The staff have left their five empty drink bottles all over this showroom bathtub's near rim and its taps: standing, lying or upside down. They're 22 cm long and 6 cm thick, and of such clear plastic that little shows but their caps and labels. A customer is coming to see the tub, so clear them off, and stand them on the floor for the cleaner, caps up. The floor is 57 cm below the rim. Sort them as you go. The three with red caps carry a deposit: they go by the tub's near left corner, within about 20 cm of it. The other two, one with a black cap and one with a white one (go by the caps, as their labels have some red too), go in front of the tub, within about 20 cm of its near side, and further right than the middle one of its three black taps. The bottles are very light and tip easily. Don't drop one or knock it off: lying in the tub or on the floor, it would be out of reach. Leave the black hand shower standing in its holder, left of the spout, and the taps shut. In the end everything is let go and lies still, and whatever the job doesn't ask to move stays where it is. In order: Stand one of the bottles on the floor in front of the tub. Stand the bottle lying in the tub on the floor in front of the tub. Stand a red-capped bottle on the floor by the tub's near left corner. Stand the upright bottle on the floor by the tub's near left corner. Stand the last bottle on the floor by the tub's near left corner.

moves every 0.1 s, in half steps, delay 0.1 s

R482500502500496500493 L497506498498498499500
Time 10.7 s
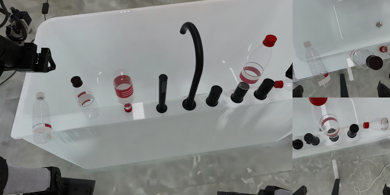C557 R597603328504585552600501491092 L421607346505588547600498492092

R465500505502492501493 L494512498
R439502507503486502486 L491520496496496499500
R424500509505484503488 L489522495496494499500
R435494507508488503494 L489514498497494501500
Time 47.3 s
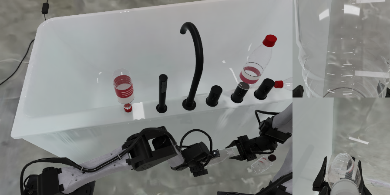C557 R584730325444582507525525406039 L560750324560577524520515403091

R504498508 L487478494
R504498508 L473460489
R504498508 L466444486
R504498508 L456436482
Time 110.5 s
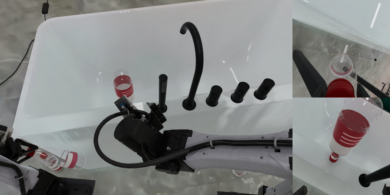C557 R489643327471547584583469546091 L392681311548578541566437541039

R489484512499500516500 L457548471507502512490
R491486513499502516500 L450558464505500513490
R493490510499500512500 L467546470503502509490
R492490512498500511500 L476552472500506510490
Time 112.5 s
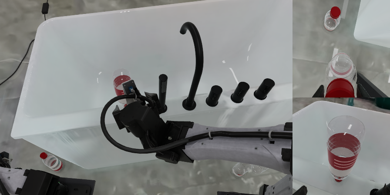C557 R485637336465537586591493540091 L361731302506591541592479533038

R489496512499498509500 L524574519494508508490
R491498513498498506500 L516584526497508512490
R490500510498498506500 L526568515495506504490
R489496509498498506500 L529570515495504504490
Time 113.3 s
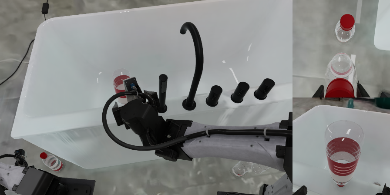C557 R485637338464535586592498539091 L357752312489590543597500525038

R491496506 L531574497495500497490
R492498504 L528578497
R492498504 L542558492495500494490
R492498504 L541550489496502492490
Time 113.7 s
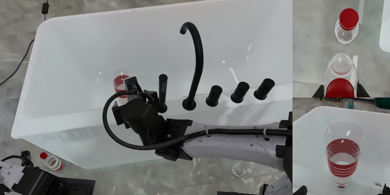C557 R484637338463535586592499539091 L356762314487589543597502525038

R493496503 L536546490495502494490
R494494501 L536546490495502494490
R496496502 L539544488496500492490
L542538488496500492490
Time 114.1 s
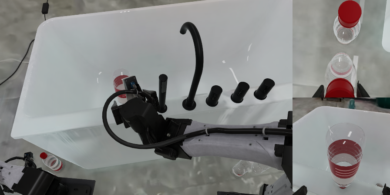C557 R484637338462535586592500540091 L356767314487589543597503525038

L539534488496500492490
L539532488496502492490
L538534490496502492490
L541534489494502491490
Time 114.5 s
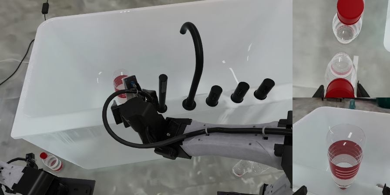C557 R483636339462535586592500540091 L356771314486589544597503525038

L542530488494500491490
L543524486494502491490
L543520486494502491490
L542518488494502491490
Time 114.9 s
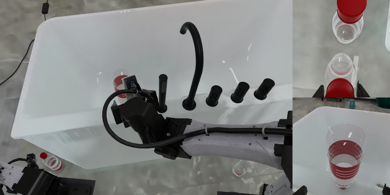C557 R483636339462535586592500540091 L356772314486589544597503525038

L542518488494500491490
L542518488494500491490
L538516487496500492490
L526510491496500495490
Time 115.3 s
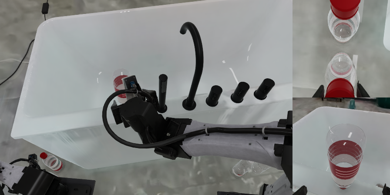C557 R483636339462535586592500540091 L358774314487590543597502525038

L517506492
L517506492
L517506492
L516506491
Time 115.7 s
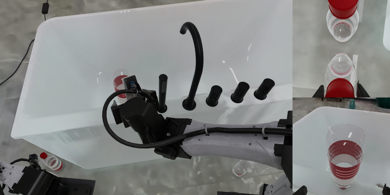C557 R483636339462535586592500540091 L358774314487589543597502524038

L514506493
L514506493
L514506493
L514506493
L511504495
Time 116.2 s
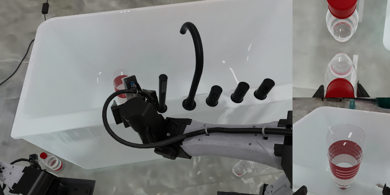C557 R483636339462535586592500540091 L359774314487589543597502524038

L509504497
L509504497
L509504497
L509504497
L509504497
L509504497
L509504497
L508504496
L508504496
L508504496
R495502514 L509504497
R489506527 L508504496
R484508542 L508504496
R479510546 L509504497
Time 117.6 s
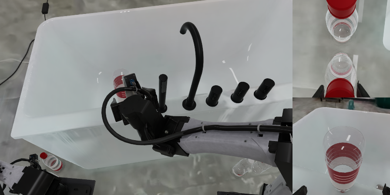C557 R483637343464534587592501538091 L359774314487589543597502524038

R475510548500496500500 L508504496
R473512547 L508504496
R473514540 L508504496
R476516535500494500500 L508504496
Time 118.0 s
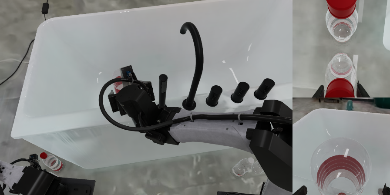C557 R479639352464534587593502537091 L359774314487589543597502524038

R480512525500494500500 L508504496
R483510518499494497500 L508504496
R486504510499494497500 L508504496
R488502507 L508504496
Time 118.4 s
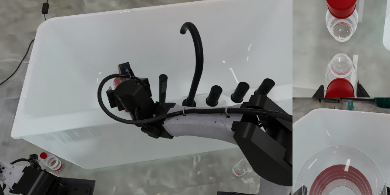C557 R477641356464534587592502538091 L359774314487589543597502524038

R493502503 L508504496
R494504501 L508504496
R494504498499496497493 L508504496
R494504498499496497493 L508504496
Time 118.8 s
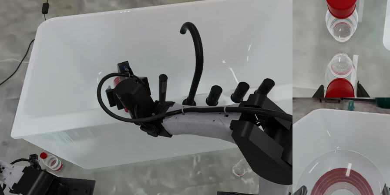C557 R477641356463534587592502538088 L359774314487589543597502524038

R494504498499496497486 L508504496
R496502499501496498486 L508504496
R497502498501496498486 L508504496
R498502499500498500486 L508504496
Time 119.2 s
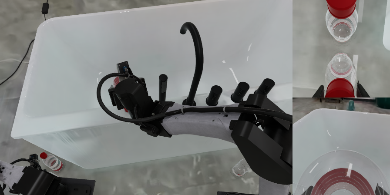C557 R477641356463533587592501539068 L359774314487589543597502524038

R499504497498500499486 L508504496
R501504498498500499486 L508504496
R500504500500500500486 L508504496
R500504500498500499486 L508504496
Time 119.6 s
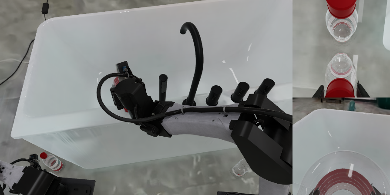C557 R476641356462533586592501540058 L359774314487589543597502524038

R501502498498500499486 L508504496
R500502500500500500493 L508504496
R500502500500500500493 L508504496
R501496498498500499493 L508504496
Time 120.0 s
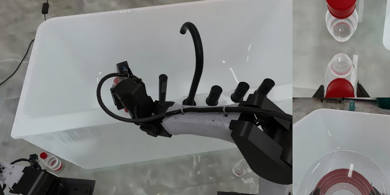C557 R476641356462533586592501540058 L359774314487589543597502524038

R501488498 L508504496
R500468500 L508504496
R500448500 L508504496
R501432498 L508504496
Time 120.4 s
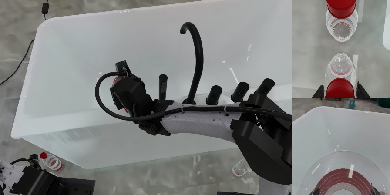C557 R476641356463537585592499540058 L359774314487589543597502524038

R500414500506500509490 L508504496
R503418499507502512490 L508504496
R503424499508502513490 L508504496
R506434499508502513490 L508504496
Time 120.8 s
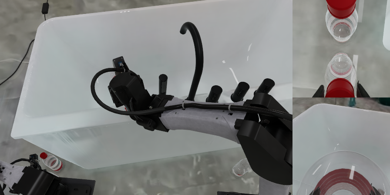C557 R476638356463539585591498540058 L359774314487589543597502524038

R506444499508502510490 L508504496
R507446497508502510490 L508504496
R507444497508502510490 L508504496
R506450499506502509490 L508504496
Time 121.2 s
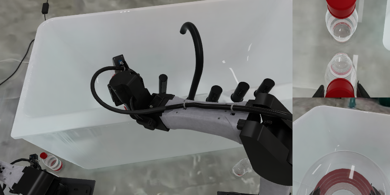C557 R476634356463537585591499540058 L359774314487589543597502524038

R503468499505502506490 L508504496
R502488501 L508504496
L508504496
R500504500 L508504496
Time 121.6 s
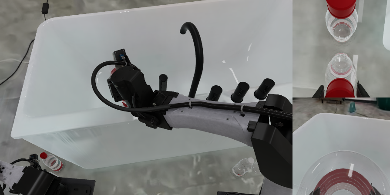C557 R476630356462534586592501540058 L359774314487589543597502524038

R500504500 L508504496
R500506500 L508504496
R500506500 L508504496
R499508497 L508504496
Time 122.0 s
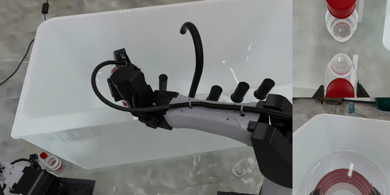C557 R476629357462533587592501539058 L359774314487589543597502524038

R499508497 L508504496
R500508500 L508504496
R502508501 L508504496
R500508500 L508504496
R501508498 L508504496
R499506497496500502490 L504504498
R498502496496500507490 L499502502500500500490
R493498496495502514490 L497502501500500500536
R490494493494504520490 L500502500500500500536
R486494493493506529490 L493498503502500501521
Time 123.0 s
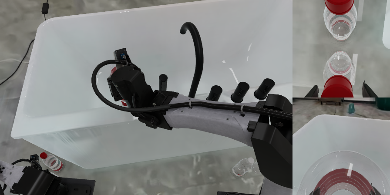C557 R476629357462533587592504538058 L362775312489591541597500525063

R481494489491506535490 L467486516506500509500
R476502486490506539490 L451480522508500513500
R474512485487506540490 L450480524509502511500
R475530483486508539490 L453462519509502511500
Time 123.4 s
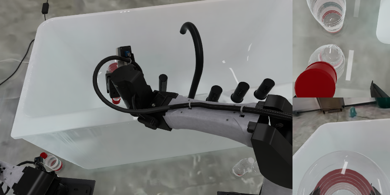C557 R473625356460526588591522535058 L365777311492592539597498525073

R477548484484508538490 L461444512508502510500
R478562485482506534490 L461416507509500508500
R480572487481506528490 L467402502507500507500
R483566489483504522490 L470408501508500506500
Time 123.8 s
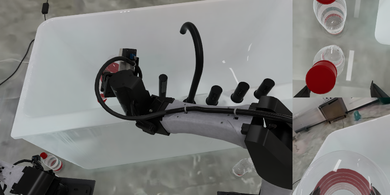C557 R470624355458519588585544531058 L364770311492592539597498525074

R483562489484504520490 L481410499511496495500
R483564489484504520490 L496408499511492483500
R485566487485504519490 L499408502513490480500
R483570486484504520490 L494404505515488481500
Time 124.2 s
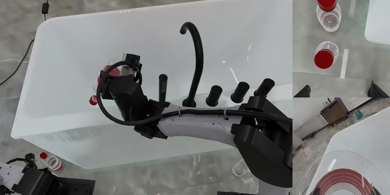C557 R468627354457517589577558526058 L367756309500592539595488528074

R484572484484504520490 L496402507516486480500
R486570485485502519490 L498404506516484480500
R488572485485502519490 L494404508515484481500
R488570485485502519490 L494402508515484481500
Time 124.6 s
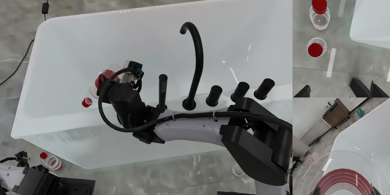C557 R466631354457514589569569523058 L370744308510590542591474533074

R488572485483502518490 L494398508515484481500
R490566486485502512490 L487420508514486490500
R491564484487502513490 L487422508514486490500
R492564483488502514490 L496414507513486485500
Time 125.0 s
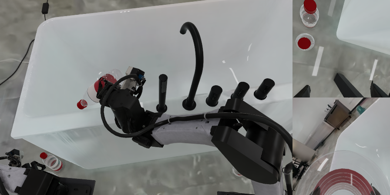C557 R465634353457512589560578518058 L374731308521587545583460539074

R491570482485502514490 L498402506513484480500
R491570484484500509490 L484420509514486490500
R492568483485500512490 L486422510514484490500
R494566481485500514490 L494416508513482485500
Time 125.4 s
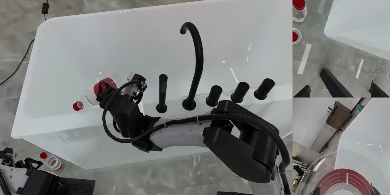C557 R464638351457511589553584515058 L377720307529583548575449542074

R492572480484500516490 L494404508514480483500
R494568481486500510490 L482426509513484495500
R495568482486500510490 L484428513512484493500
R495566479485500512490 L497420512512484486500
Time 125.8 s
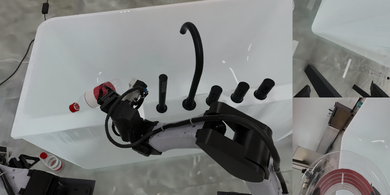C557 R463641350456510589542590511058 L382707307537577552563438546074

R495570479483500515490 L500406514511482483500
R496566481486500510490 L485426514512484493500
R496566481485500512490 L487428520511488495500
R495564479485502512490 L497422522508488488500
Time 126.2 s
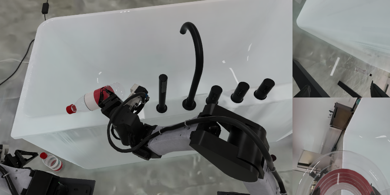C557 R462644349456509589534594507058 L386697308544571555553430548074

R494568477484502513490 L505410525508488484500
R495564479486500510490 L493428524509490494500
R497564479485500512490 L500432529509494494500
R499562480485500514490 L511428534508498488500
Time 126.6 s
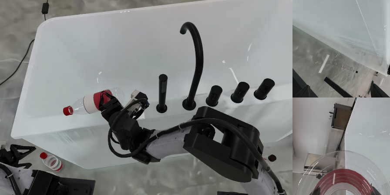C557 R461648347456509589523597502058 L391685310551565557541424550074

R497566476484500516490 L517418538506498485500
R497564479484500509490 L506434533507498493500
R499564477484500509490 L509436533507496493500
R499558477487502513490 L520432535505496489500
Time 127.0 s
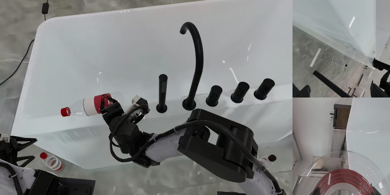C557 R461650345456508589514599498058 L396676313559559556533420550074

R497562476485502514490 L526422540505496486500
R499562477487500508490 L515436535506496492500
R500560478486500510490 L517438536507492490500
R502554479488500511490 L522436535508492488500
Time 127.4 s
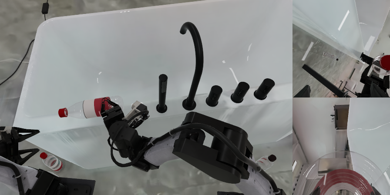C557 R460653343456507590504600494057 L403667317565553554525418551074

R500556478488500511490 L528432534507492486500
R499556477487500508490 L525440531508490488500
R500554483489500502490 L514456526507490493500
R501548484492500502490 L513462523507490493500
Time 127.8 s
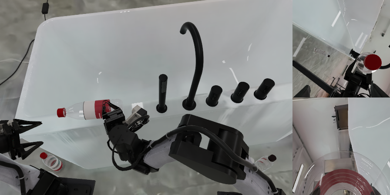C557 R460654342456506590494599490057 L408659320569548554517416551074

R501546484493500500490 L516464518507492490500
R501548484491500499490 L518464517507494490500
R501548484492498497490 L514468515507494493500
R500546486492498497490 L513472513508494496500
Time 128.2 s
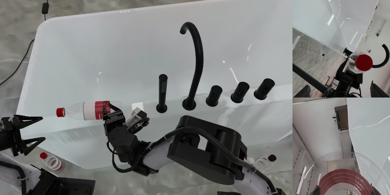C557 R460655341457506590490599489057 L411655322571544556512415551074

R500546486493498496490 L511474512508494496500
R500548486493498496490 L512474511506494495500
R500546486493498496490 L512474511506494495500
R500546486493498496490 L510476510505494496500
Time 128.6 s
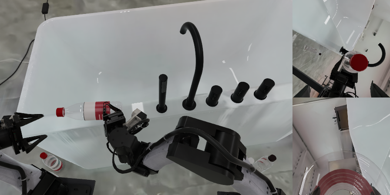C557 R460655341457506590487598488057 L413652323572541556508414551074

R502544487495498494490 L506482509506494499500
R502544487495498494490 L504486508506494499500
R502544487496498492490 L504486505504496501500
R502544487496498492490 L501488506504496501500
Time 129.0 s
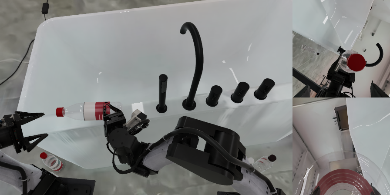C557 R460656340457506590486598487057 L413651324572540557507414551074

R501536488496498492490 L501488506506496502500
R502520494 L502490504
R500504500 L501494503
L502496501
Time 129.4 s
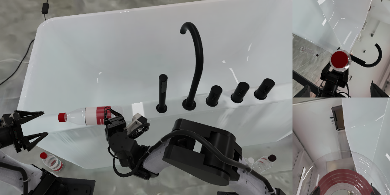C557 R460660339457508590489598485057 L413650324571539559507413549074

hold
hold
hold
hold
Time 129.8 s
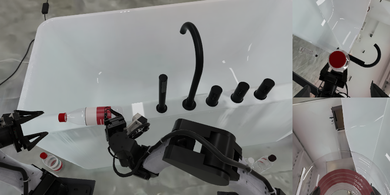C557 R460661339457509590489598485057 L414650324571539559506413549074

hold
hold
L510508507
L522514515
L530520523
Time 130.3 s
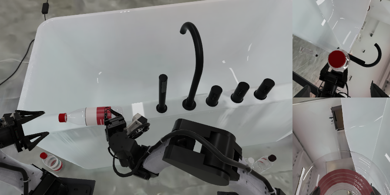C557 R460661339457509590489598485057 L415651325571539559508413548074

L534518528498496496500
L533516530496492492500
L530512527492490490500
L524506521490490486500
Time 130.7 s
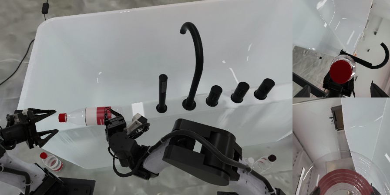C557 R460661339457509590489598485057 L421655329570540559513412545074

L521504519490492486500
L515504517491492489500
L513504516492494490500
L511502512492494490500
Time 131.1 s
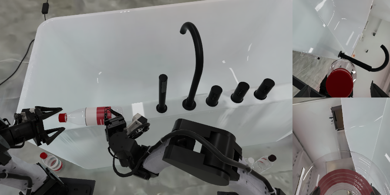C557 R460661339457509590489598485057 L425656331570540559510412547074

L511504512494494491500
L511504512495494494500
L508502510495496494500
L504500508494496491500
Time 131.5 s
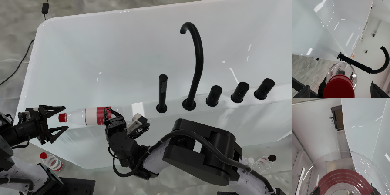C557 R460661339457509590489598485057 L427657333570540559509413548074

L502502508496496492500
L501502506498496496500
L501502503
L499500504498498496493
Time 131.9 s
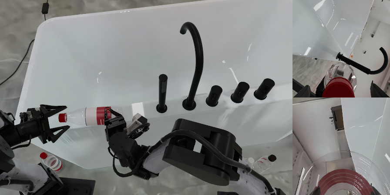C557 R460661339457509590489598485057 L428657333570539559507413550074

L497500505499498497493
L497500505499498497486
L497500505498500499486
L498500503498500499486
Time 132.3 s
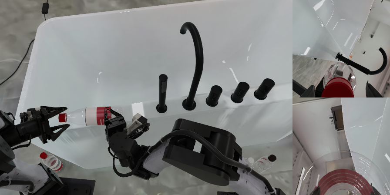C557 R460661339457509590489598485057 L427657334570539560506413550059

L498500503500500500486
L498500503500500500486
L498500503500500500486
L498498503503500499486
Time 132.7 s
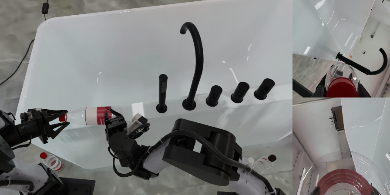C557 R460661339457509590488598485057 L428658334570540559506414551039

L498498503503500499486
L498496503503500499486
L498496503503500499493
L498496503502500501493
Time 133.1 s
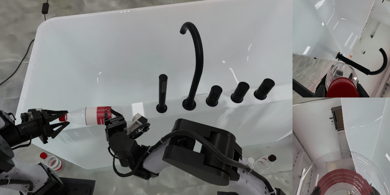C557 R460661339457509590489598485057 L428658334571539559506414551037

L498496503502500501493
L498496503
L498496503
L498496503
L498496503
L498496503
L498496503
L497496501
L497496501
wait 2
